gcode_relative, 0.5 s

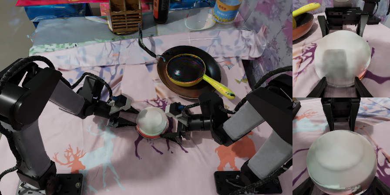R 200 -62 28, 16 88 -45, 98 -20 -4, 93. L 222 48 32, -16 -93 -32, -99 16 3, 46. Camera -78 9 722, 49 -1 -87, -2 -100 0

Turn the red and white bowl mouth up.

T1 G91 G1 X0.7 Y7.4 Z14.7 A-10.4 B1.9 C0.0 S89.3
T2 G91 G1 X0.4 Y4.4 Z0.4 A0.0 B0.0 C0.0 S45.8
